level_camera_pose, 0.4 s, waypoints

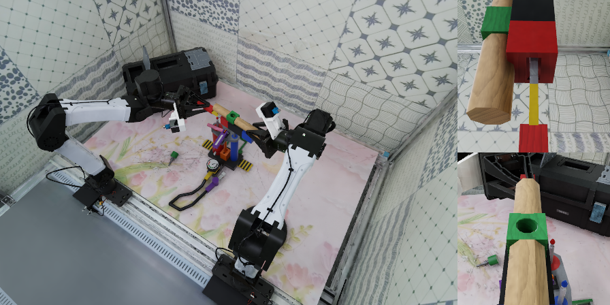R 70 619 481, -72 31 61, 65 0 76, 24. L -76 649 601, 98 0 -20, 0 100 -1, 14. Camera 964, 0 84 55, 100 0 0
R518655370428531561565500576024 L481662400598500480500600499014

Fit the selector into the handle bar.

R518655370428531561565500576000 L483663398598500481500600499011
